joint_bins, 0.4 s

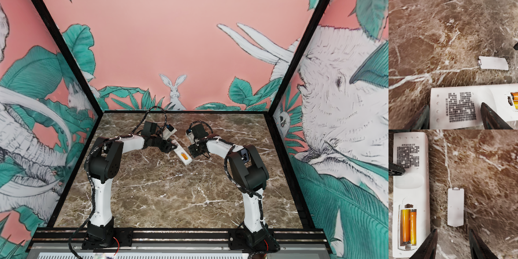R joints 30 116 81 -26 -3 -5, 420 -57 39, 38 28 -88, 57 -82 -1, 41. L joints -20 125 79 -5 34 22, 472 70 27, 34 -68 -65, -80 -57 17, 64. Camera -119 -57 880, 63 0 -77, 1 -100 0

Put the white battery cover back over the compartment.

128 128 127 130 128 128 118 128 128 128 128 128 128 179
